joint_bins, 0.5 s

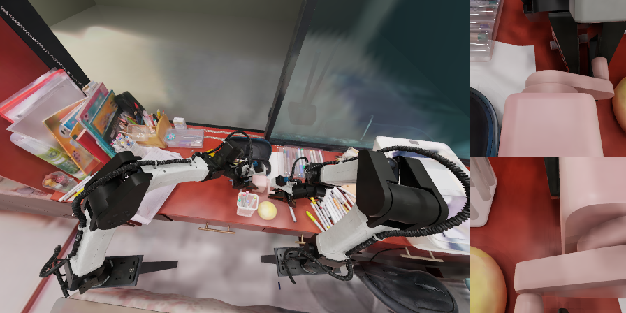R joints -14 105 38 -36 -55 -100, 229 -247 14, 8 82 -57, 98 -15 -8, 13. L joints -51 133 92 -4 38 32, 274 -179 54, -13 -81 -57, -99 16 1, 49. Camera 17 -62 637, 55 -6 -83, -5 -100 4

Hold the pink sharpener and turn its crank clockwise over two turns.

130 55 113 126 129 129 33 128 128 128 128 128 128 99
